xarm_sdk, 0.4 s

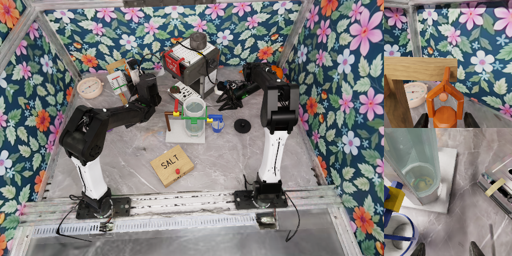R 394 -184 119, -5 76 -65, 100 8 0, 39. L 478 193 252, 81 58 0, 58 -81 -1, 34. Camera -188 -35 875, 53 -2 -85, -5 -100 -1
right.set_servo_cartesian([393.9, -184.1, 118.7, 179.7, -49.7, 94.6])
right.set_gripper_position(367)
left.set_servo_cartesian([477.9, 192.8, 251.8, -101.1, -89.4, -43.4])
left.set_gripper_position(315)

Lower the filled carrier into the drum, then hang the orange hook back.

right.set_servo_cartesian([394.1, -184.2, 119.0, 179.6, -49.7, 94.6])
right.set_gripper_position(372)
left.set_servo_cartesian([476.6, 193.2, 255.7, -26.0, -90.0, -118.6])
left.set_gripper_position(312)
